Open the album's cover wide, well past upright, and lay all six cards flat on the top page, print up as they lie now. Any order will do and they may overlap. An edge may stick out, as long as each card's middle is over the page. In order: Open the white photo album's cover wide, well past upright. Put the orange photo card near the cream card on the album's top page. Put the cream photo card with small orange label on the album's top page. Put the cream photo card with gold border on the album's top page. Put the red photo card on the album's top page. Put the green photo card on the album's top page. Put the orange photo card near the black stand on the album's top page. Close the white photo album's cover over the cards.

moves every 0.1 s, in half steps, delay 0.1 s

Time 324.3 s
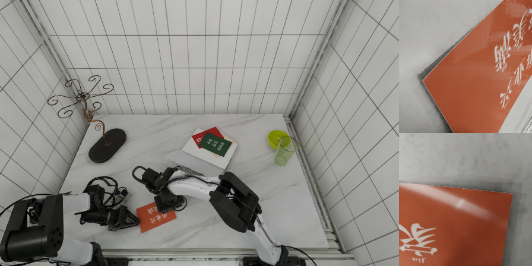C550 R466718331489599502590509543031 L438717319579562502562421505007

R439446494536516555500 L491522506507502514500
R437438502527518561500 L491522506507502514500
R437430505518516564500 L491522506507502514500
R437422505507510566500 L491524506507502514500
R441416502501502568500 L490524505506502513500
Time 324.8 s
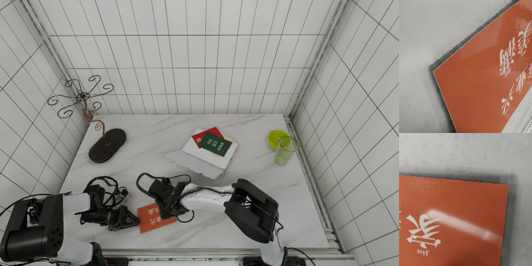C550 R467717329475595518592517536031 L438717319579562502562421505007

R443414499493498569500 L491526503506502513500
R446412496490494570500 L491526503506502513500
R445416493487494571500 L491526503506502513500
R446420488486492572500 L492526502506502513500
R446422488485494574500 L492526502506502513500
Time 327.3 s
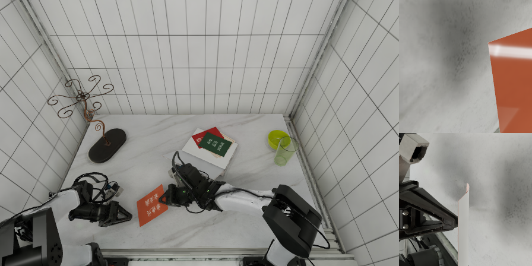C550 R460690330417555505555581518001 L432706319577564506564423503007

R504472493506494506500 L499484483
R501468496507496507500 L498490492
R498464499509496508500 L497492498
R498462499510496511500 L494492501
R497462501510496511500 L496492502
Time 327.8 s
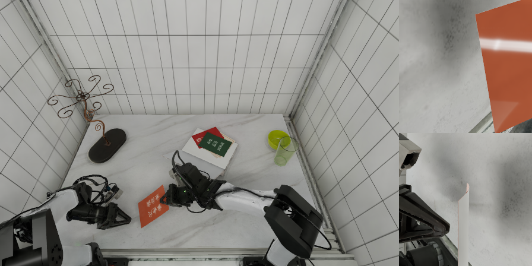C550 R461691329418557504557581516001 L432704316578563502562422505007

R496460499511496512500 L496494502
R496460499511496512500 L495494504
R496460499511496512500 L495494504
R496460499510496511500 L495494504
R496460499510496511500 L495494504
R496466499510496511500 L495494504
R496472499509496508500 L496494502
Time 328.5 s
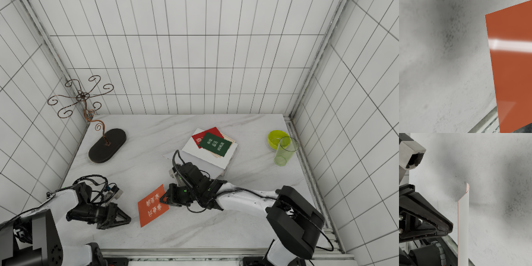C550 R461689329417556504556581517001 L432704316578563502563422504007

R496474499509496508500 L497496501
R494474501509496508500
R496474502509496508500
R494474501509496508500
R494474501509496508500
R494474501509496508500
R494474501507496507500
R494474501507496507500
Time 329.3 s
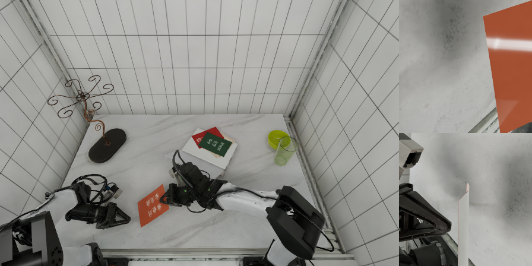C550 R461689329417556504556581518001 L432704316577564503563423503007

R496474502506496509500
R497476501506498509500
R497478501507498507500
R497478501506498506500
R497482501506498506500
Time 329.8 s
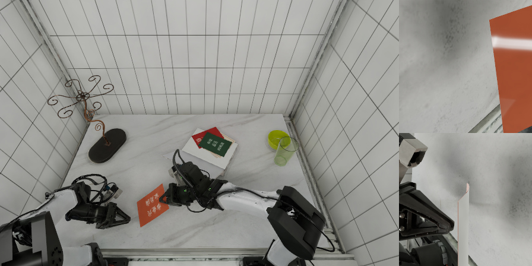C550 R461688329417555504555581519001 L432704317577564503563423503007

R497482501506498506500
R497482501506498506500
R512466518506504506500 L495492511506496506500
R526448534506508509500 L489486521513494513500
R539434550506514509500 L482478531517490518500
R544430553505516508500 L479478536517488521500
R545436548501514506500 L478480538517488521500
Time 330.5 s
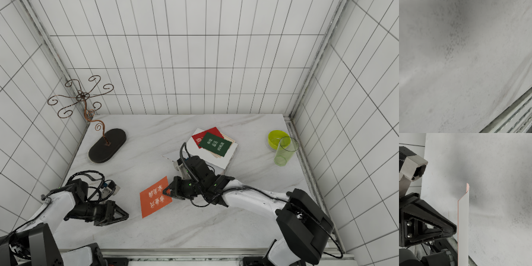C550 R465681335415552510553583518001 L430701319573568510568427498007

R535458530499510502500 L483490530512490518500
R536462528497510501500 L484488532515490517507
R540460531496510502500 L483486537517488518507
R546448542496512502500 L479480543522488521500
R539454535498512503500 L484482540517490518500
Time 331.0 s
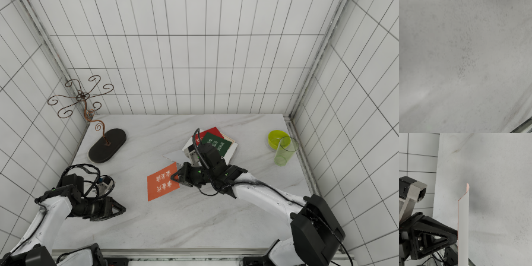C550 R473671344415549519552585513001 L427697324564574521577436495014

R538456534498512503500 L482482543519488519505
R542462535498512503500 L479482546520488520505
R547458545497516505500 L474476550525486524500
R536464536498512503500 L479478546521488519500
R537476538497516505500 L478478548523488520505
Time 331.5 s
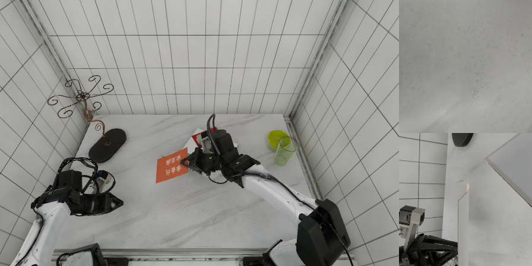C550 R481662355416547529551586508001 L424693329553578533584447493018

R543488544496520507500 L476476551525488521505
R551494557495524508500 L473470556530486524500
R540494548497520508500 L479472551526488519500
R535498549499520509500 L478470552526488519505
R537504557501522510500 L476470556527488520505
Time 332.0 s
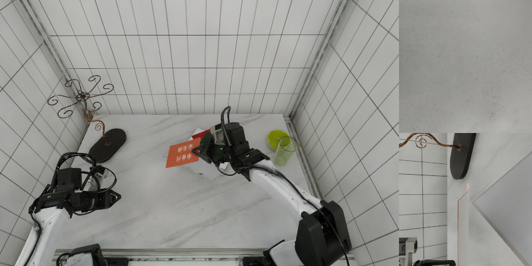C550 R491660365420545540549587500001 L421691333541580544590458492024

R545512570501528510500 L472464561531486522500
R539520561497526508500 L478464555530488520500
R540538559496524507500 L476460559532488521500
R543546562496524507500 L474458562534486522500
R551554572497528508500 L472454565537486524500
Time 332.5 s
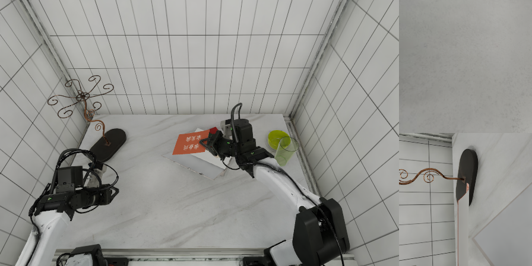C550 R498660375424540551544590496001 L418688339529579553595470492027

R539544557497522505500 L477458557531488518500
R535548552499520504500 L476456559533486519500
R538552551501518506500 L475454560535486520500
R547568557499520504500 L475448565538486522500
R540564548498518503500 L477452557534486517500
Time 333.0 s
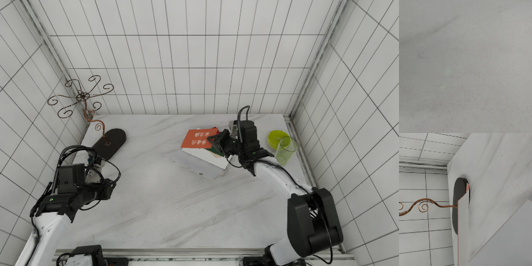C550 R506667385429538560540591490001 L414684345517575564598484493027

R540560545499516504500 L478454552532488516500
R540556548503516507500 L478454552532488516500
R546566554503518507500 L478454555536488518500
R539560542499516504500 L484458550532490514500
R536560540499514504500 L487466542527492510500
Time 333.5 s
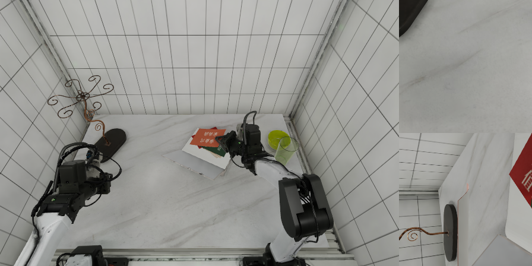C550 R515679394435537566537592485001 L411680350505568573600495497027

R537556543503516507500 L490474534522492510500
R544568550503518507500 L493478529519494508500
R539586547502516508500 L495484526517496506500
R524592540502514511500 L497486522515498503500
R512564525503510509500 L499488521513498502500
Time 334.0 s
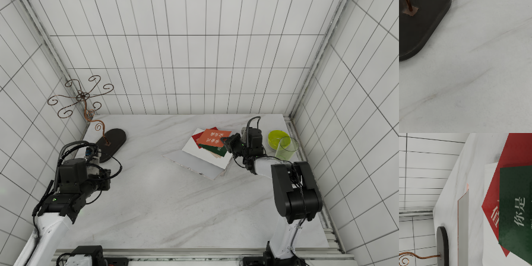C550 R522691402439535571533593482001 L409677353501564577600500500027

R502550516506508509500 L500488519513498502500
R497538512509506508500 L500488519513498502500
R498538511506506502514 L500488519513498502500
R501548503498506496506 L501488520513500502500
R503540499489506483507 L501488520513500502500
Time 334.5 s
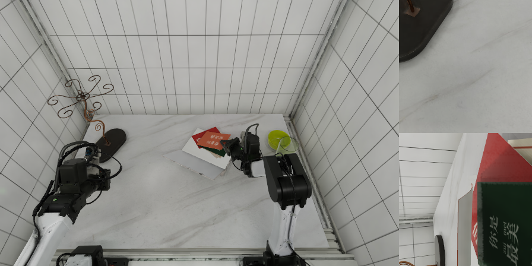C550 R522699405439531573529594484006 L409677353500563577600500500027

R503534499484504473500 L501488517512500500500
R506532494477502461513 L502486516512500500500
R513522492476502453510 L502488516509500501500
R532510480473502449510 L502488516509500501500
R547506468473502446505 L502488516509500501500
